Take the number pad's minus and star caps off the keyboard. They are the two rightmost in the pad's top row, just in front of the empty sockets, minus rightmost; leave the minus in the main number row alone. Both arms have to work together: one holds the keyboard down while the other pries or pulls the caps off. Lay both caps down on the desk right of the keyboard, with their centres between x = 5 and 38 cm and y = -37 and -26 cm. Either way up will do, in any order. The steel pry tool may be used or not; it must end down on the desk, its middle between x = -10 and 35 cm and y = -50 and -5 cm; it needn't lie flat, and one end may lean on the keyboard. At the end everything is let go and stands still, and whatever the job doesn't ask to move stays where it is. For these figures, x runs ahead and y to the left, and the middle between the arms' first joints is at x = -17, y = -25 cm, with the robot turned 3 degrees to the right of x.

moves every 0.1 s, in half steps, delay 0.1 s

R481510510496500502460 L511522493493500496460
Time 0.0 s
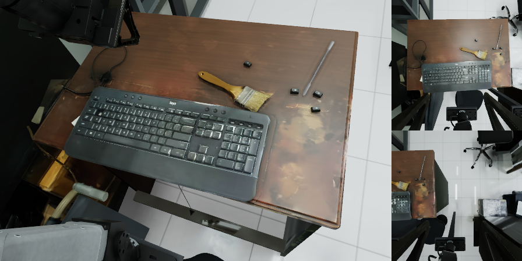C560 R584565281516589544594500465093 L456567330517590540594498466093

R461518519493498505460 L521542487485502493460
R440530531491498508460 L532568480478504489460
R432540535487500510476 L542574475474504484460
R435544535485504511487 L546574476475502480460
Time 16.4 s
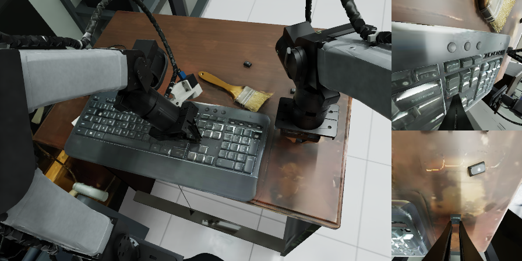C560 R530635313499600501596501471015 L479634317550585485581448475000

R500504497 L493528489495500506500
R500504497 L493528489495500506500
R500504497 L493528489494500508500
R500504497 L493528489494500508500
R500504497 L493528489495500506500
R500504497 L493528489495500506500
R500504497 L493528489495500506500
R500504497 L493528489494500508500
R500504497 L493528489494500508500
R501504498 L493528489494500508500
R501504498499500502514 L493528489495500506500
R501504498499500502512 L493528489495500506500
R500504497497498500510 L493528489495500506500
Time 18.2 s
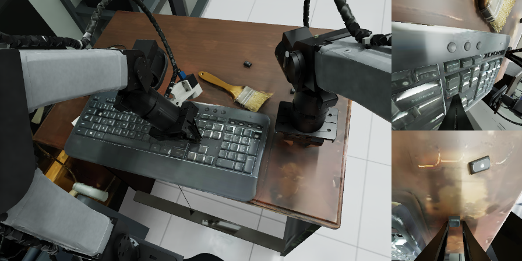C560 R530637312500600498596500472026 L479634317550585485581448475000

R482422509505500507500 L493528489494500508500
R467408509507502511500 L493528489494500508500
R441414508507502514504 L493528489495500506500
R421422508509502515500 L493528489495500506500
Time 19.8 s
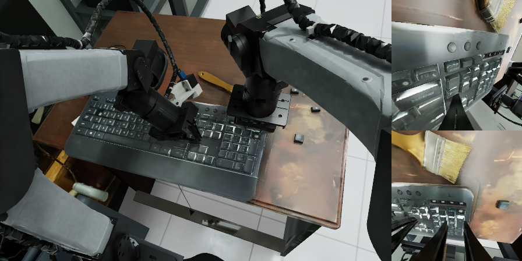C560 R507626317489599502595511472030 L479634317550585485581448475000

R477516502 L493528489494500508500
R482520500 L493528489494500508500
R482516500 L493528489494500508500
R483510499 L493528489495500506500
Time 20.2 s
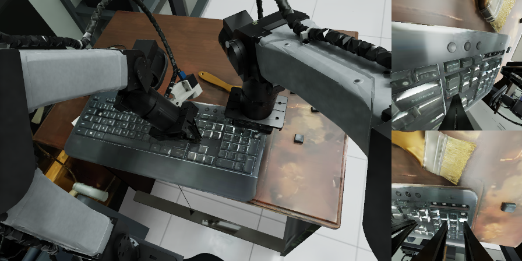C560 R506628317489599503595512472030 L479634317550585485581448475000

R484504500 L493528489495500506500
R486502499 L493528489495500506500
R486502499 L493528489494500508500
R487502497 L493528489494500508500
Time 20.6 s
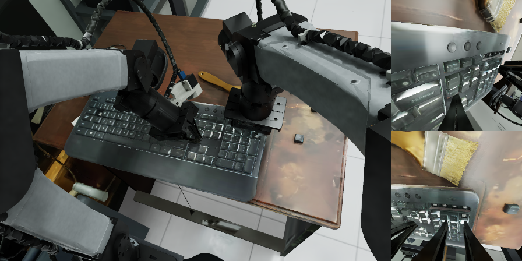C560 R505629318488599503595512472030 L479634317550585485581448475000

R491502498 L493528489495500506500
R496502499 L493528489495500506500
L493528489495500506500
L493528489494500508500
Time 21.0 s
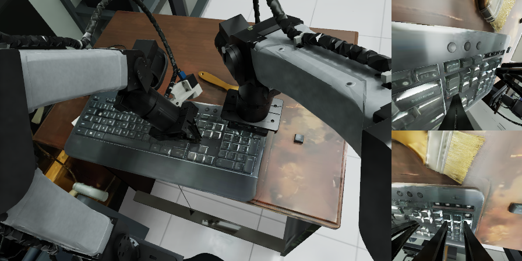C560 R503629317487599504595514471030 L479634317550585485581448475000

L493528489494500508500
R503510497497500497500 L493528489494500508500
R504520495494500498500 L493528489495500506500
R505526494493500496500 L493528489495500506500
R505526494493500496500 L493528489495500506500
R504522495494500498500 L493528489494500508500
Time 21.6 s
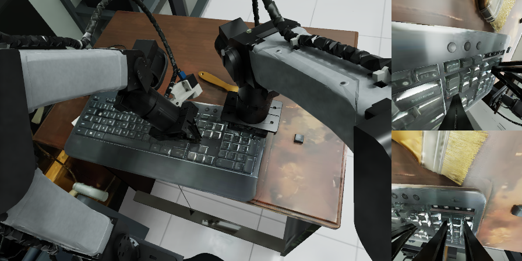C560 R503631317487599502595513471030 L479634317550585485581448475000

R504524495493500496500 L493528489494500508500
R505528494493500496500 L493528489495500506500
R505528494493500496500 L493528489495500506500
R505528494493500496500 L493528489495500506500
R505528494493500496500 L493528489494500508500
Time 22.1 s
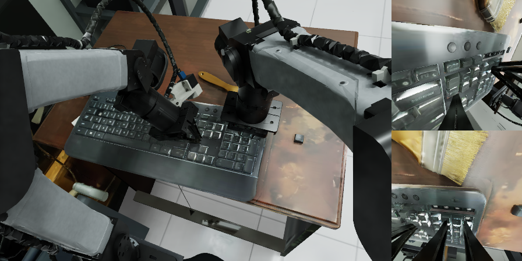C560 R503631317487599502595513471030 L479634317550585485581448475000

R506528492491500495500 L493528489494500508500
R502528494493500496486 L493528489494500508500
R497528495493500496486 L493528489495500506500
R499530494489500488492 L493528489495500506500
R497532495488500483500 L493528489495500506500
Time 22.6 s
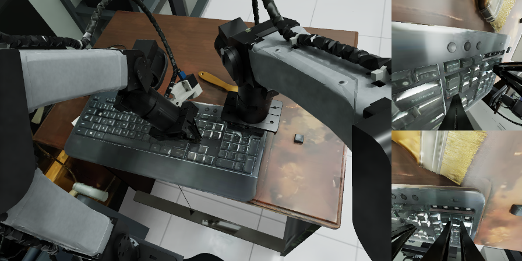C560 R504631317488599502595512471017 L479634317550585485581448475000

R498534493488500477500 L493528489494500508500
R498538490488498474500 L493528489494500508500
R499538492489498478500 L493528489495500506500
R502540491490498484500 L493528489495500506500
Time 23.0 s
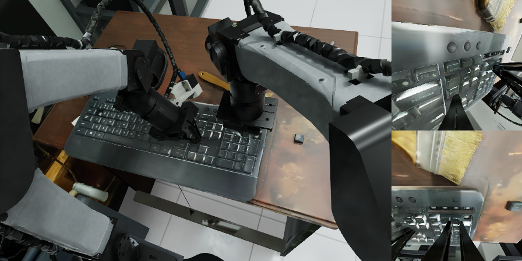C560 R504631317497600498595502470017 L479634317550585485581448475000

R502540491490498490484 L493528489495500506500
R502540491491498492484 L493528489494500508500
R499540492492498494487 L493528489494500508500
R499540492492498494487 L493528489495500506500
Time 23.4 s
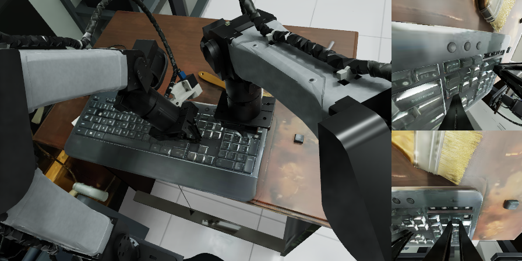C560 R504631317500600496595499470014 L479634317550585485581448475000

R499540492492498494487 L493528489495500506500
R499540492491500495490 L493528489495500506500
R499540492491500495490 L493528489494500508500
R499540492493498496490 L493528489494500508500
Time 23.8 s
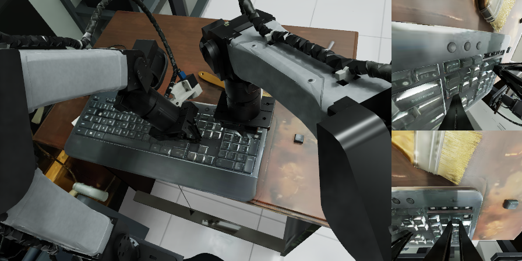C560 R504631317501600497595498470014 L479634317550585485581448475000

R499540492493498496490 L493528489494500508500
R499540492493498496490 L493528489495500506500
R499540492493498496490 L493528489495500506500
R499540492493498496490 L493528489495500506500
R499540492493498496490 L493528489494500508500
R500542490491498495514 L493528489494500508500
R503544490491498495500 L493528489495500506500
R505544488491498495500 L493528489495500506500
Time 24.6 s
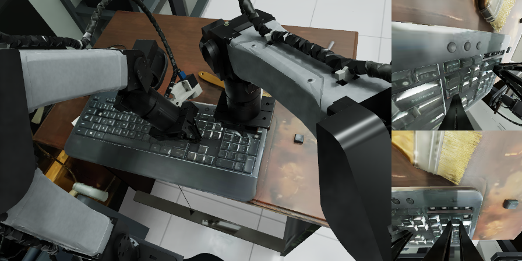C560 R504631317502600496595497470021 L479634317550585485581448475000

R496544492493498499491 L493528489495500506500
R495546491493498499491 L493528489494500508500
R498546490491498498494 L493528489494500508500
R502546488490498497483 L493528489495500506500
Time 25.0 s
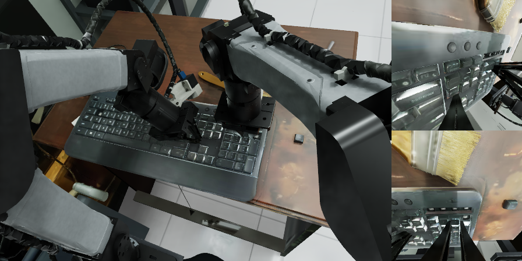C560 R504631317502600496595497470018 L479634317550585485581448475000

R502544488490498497483 L493528489495500506500
R503544487491498495486 L493528489494500508500
R503544487491498495486 L493528489494500508500
R503544487491498495486 L493528489495500506500
R503544487491498495490 L493528489495500506500
R503544487491498495490 L493528489494500508500
R503544487491498495490 L493528489494500508500
R503544487491498495490 L493528489495500506500
R503544487491498495490 L493528489495500506500
R503544487491498495490 L493528489494500508500
R503544487491498495490 L493528489494500508500
R503544487491498495490 L493528489495500506500
R501520493497498500490 L493528489495500506500
R497494497503498503490 L493528489495500506500
R494482501506498505490 L493528489494500508500
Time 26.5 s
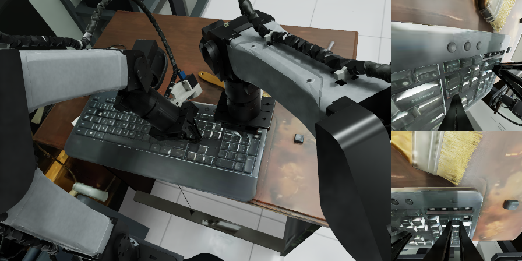C560 R504631317501600497595498470015 L479634317550585485581448475000

R495470503508498506490 L493528489494500508500
R493454505512498507490 L493528489494500508500
R492438509518498510490 L493528489495500506500
R511436499516498508490 L493528489495500506500
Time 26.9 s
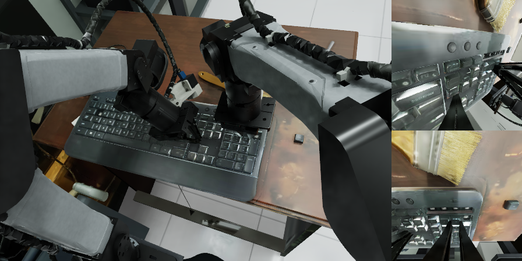C560 R504631317501600498595499470015 L479634317550585485581448475000

R530436486512498507490 L493528489495500506500
R554442472509498505490 L493528489494500508500
R571456465506498502490 L493528489494500508500
R563466477 L493528489494500508500
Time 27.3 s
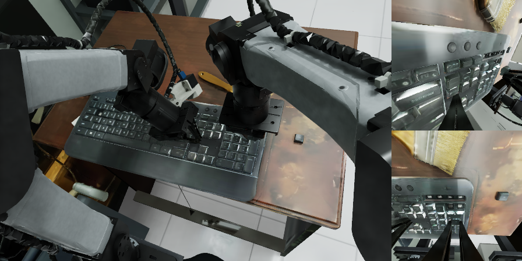C560 R507627312498600499595502470015 L479634317550585485581448475000

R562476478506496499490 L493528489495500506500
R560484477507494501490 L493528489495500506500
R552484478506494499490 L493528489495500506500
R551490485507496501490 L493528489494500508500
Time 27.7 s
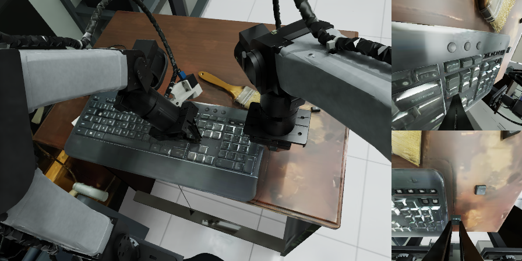C560 R517628306499600496595500469015 L479634317550585485581448475000

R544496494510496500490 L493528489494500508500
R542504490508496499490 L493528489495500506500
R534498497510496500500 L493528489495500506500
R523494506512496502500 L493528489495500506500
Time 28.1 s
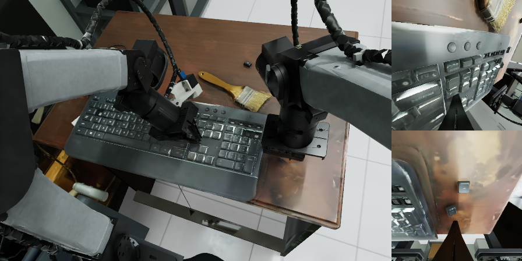C560 R523632301500600494595499470000 L479634317550585485581448475000

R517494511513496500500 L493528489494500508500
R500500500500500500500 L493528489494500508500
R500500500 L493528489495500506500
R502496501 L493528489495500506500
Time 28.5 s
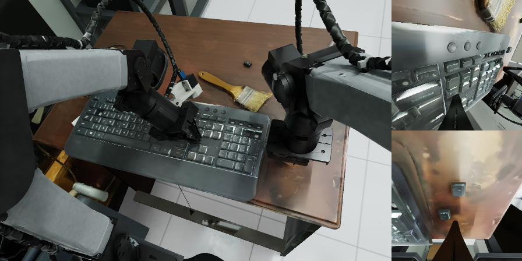C560 R525634301499600495595499470000 L479634317550585485581448475000

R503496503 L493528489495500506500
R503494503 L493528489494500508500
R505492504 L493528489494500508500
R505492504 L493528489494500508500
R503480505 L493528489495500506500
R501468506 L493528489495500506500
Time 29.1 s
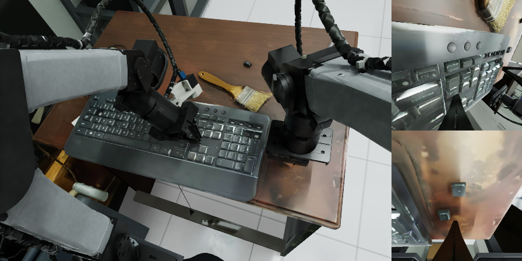C560 R525634301499600494595499470000 L479634317550585485581448475000

R495462512510494500534 L493528489495500506500
R490462515517488501534 L493528489494500508500
R486472520513482500522 L493528489494500508500
R481474526510480500500 L493528489494500508500
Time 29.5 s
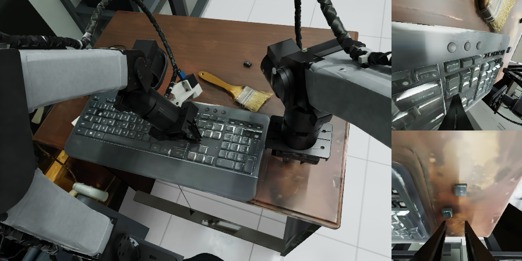C560 R524632302499600496596500471034 L479634317550585485581448475000

R487488525508482499500 L493528489495500506500
R492502519506488499500 L493528489495500506500
R498518506503492497500 L493528489495500506500
R500522503503494497500 L493528489494500508500
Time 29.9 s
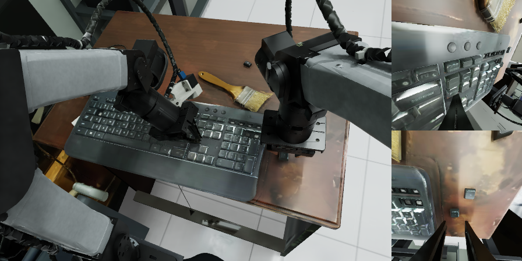C560 R522631305498600499597502477034 L479634317550585485581448475000

R500522503503494497500 L493528489494500508500
R502516501503494497500 L493528489495500506500
R502518501503494497500 L493528489495500506500
R503518500503494497500 L493528489495500506500
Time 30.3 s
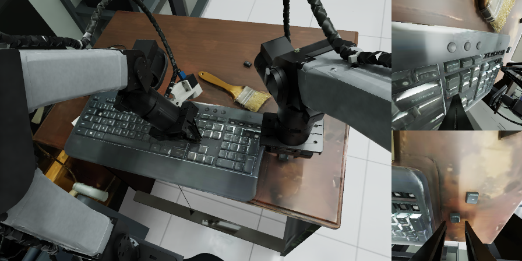C560 R522633306498600500597502477034 L479634317550585485581448475000

R503516500500494497500 L493528489494500508500
R502512501 L493528489494500508500
R502510501 L493528489494500508500
R500506503 L493528489495500506500
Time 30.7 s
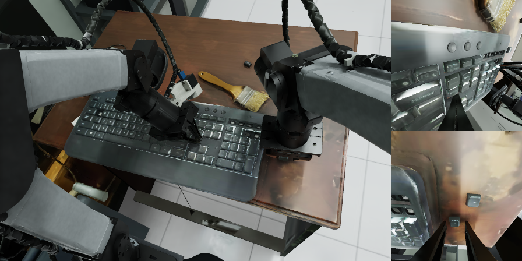C560 R522635305498600499597502477034 L479634317550585485581448475000

L493528489495500506500
L493528489495500506500
L493528489494500508500
L493528489494500508500
L493528489495500506500
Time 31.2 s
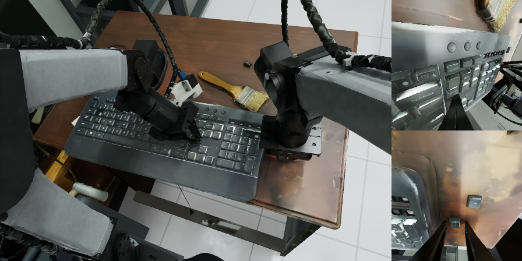C560 R522636306498600499597502478034 L479634317550585485581448475000

L493528489495500506500
L493528489495500506500
L493528489494500508500
L493528489494500508500
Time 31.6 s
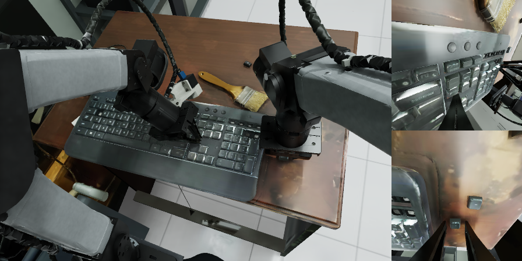C560 R522636306499600500598501479034 L479634317550585485581448475000

L493528489495500506500
L493528489495500506500
L493528489495500506500
R498502496500502500492 L493528489494500508500
R498506493500502500492 L493528489494500508500
R498504493500502500469 L493528489494500508500
R498500499502502501474 L493528489495500506500
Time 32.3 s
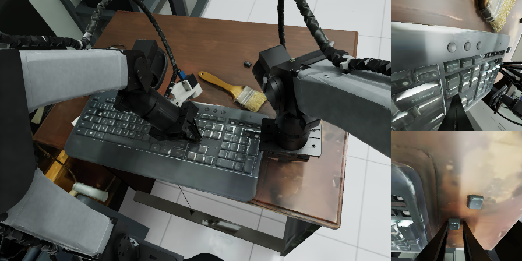C560 R521637305499600499598501480022 L479634317550585485581448475000

R501500498501502498485 L493528489495500506500
R501498498500502500485 L493528489495500506500
R501498498500502500485 L493528489494500508500
L493528489494500508500
L493528489495500506500
L493528489495500506500
L493528489495500506500
L493528489494500508500
L493528489494500508500
L493528489494500508500
L493528489495500506500
L493528489495500506500
L493528489495500506500
R504488498 L493528489494500508500
R505476497 L493528489494500508500
R516472493 L493528489495500506500
R527466489 L493528489495500506500
R525466492 L493528489495500506500
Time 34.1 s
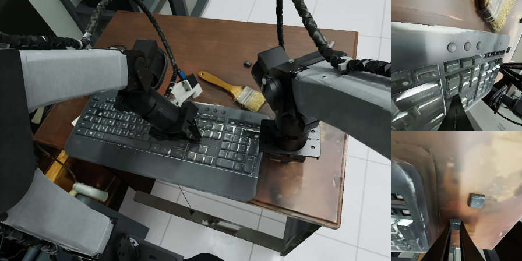C560 R522637304499600498598500480017 L479634317550585485581448475000

R528474495 L493528489494500508500
R528482497 L493528489494500508500
R528488497 L493528489495500506500
R523484503507498501490 L493528489495500506500
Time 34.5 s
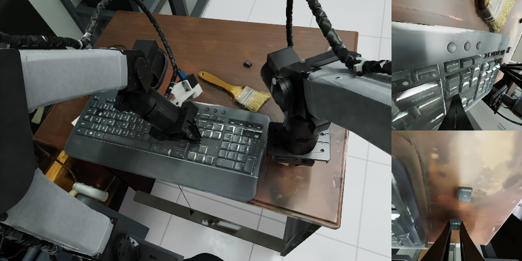C560 R525636301500600496598499479017 L479634317550585485581448475000

R514486511510498503490 L493528489495500506500
R507490514510498503490 L493528489494500508500
R506494515510498503490 L493528489494500508500
R506496515509500502490 L493528489494500508500
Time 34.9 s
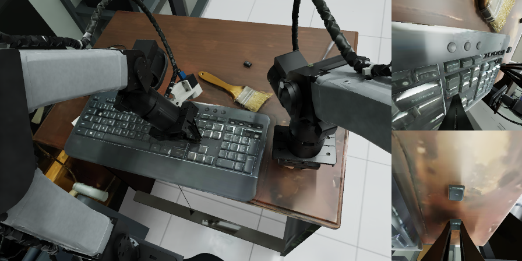C560 R527637300500600497598499480017 L479634317550585485581448475000

R507500514507500504490 L493528489495500506500
R505500512506500502490 L493528489495500506500
R507500511 L493528489495500506500
R507500511 L493528489494500508500
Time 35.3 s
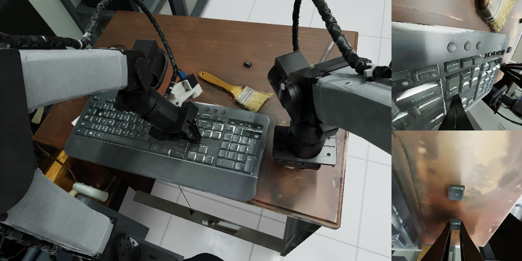C560 R527637300500600497598500480017 L479634317550585485581448475000

R507500511 L493528489494500508500
R507500511 L493528489494500508500
R507500511 L493528489495500506500
R507500511 L493528489495500506500
R507500511 L493528489495500506500
R505500507504500501514 L493528489494500508500
R503498503504500501512 L493528489494500508500
R503478503504500501510 L497506495495500506500
R500500500500500500500 L500500500500500500500
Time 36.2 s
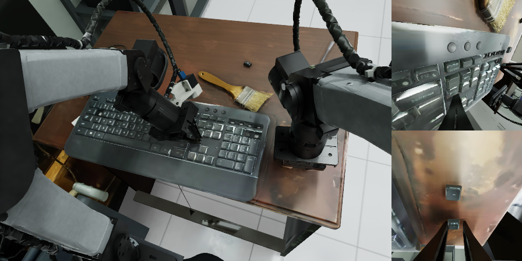C560 R528637300501600498598498480028 L479634317550585485581448475000

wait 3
R500482500 L500490500
R499464502 L500478500
R503440518506506499500 L494450501
R509418539513510497500 L489424504
R518414567521514497500 L482414503502500501540
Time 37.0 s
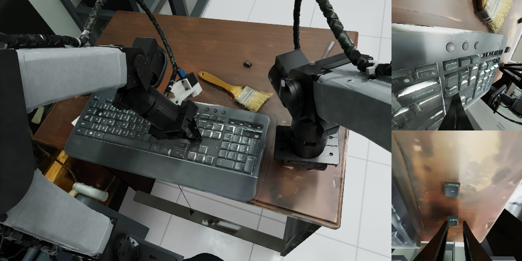C560 R528634300502600497598497479028 L479631318550585485581448475000

R527422577522516495500 L474422494499500502540
R536434579521518494500 L468438482493502502536
R541452583519520492500 L468450476490502502511
R539470584515518491500 L471452479490504502505
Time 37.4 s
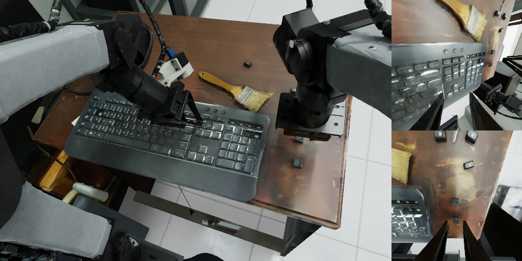C560 R530624312503600508596499472028 L476621321551585489581448474047

R539484582513518490500 L474454481493504502500
R541488586515518491500 L480460483496504502500
R541486588518518491500 L484468482
R541486591519518492500 L485472480
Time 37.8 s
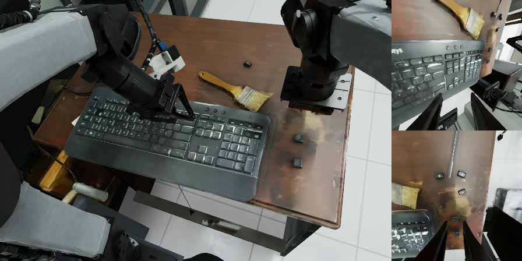C560 R535622325508599514593498464028 L473616321550586487582448474050

R542490594521518494500 L490476484
R542496594521520494500 L491480485
R540500596522520492500 L495482488
R539504600522518492500 L495484488
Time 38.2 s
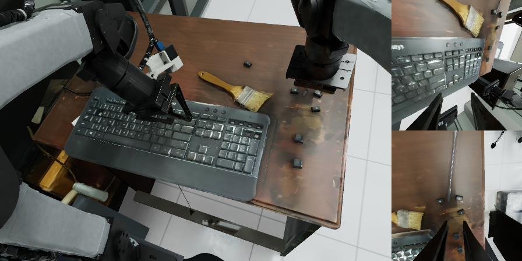C560 R539622335511597520590498457028 L472615320550586486582448474050

R538508599522518492500 L495484491
R539508592521516494500 L495484491
R532504571518514494500 L496486492
R528502560514510496500 L498490493
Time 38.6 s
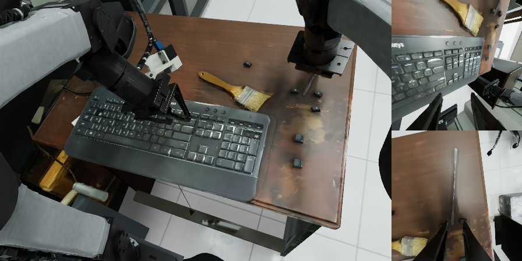C560 R544627349516595526587499450028 L472614320550586486582448474050

R524500553513506497500 L499496494
R523502550510504498500
R524506540507504498500
R522504533505504497500
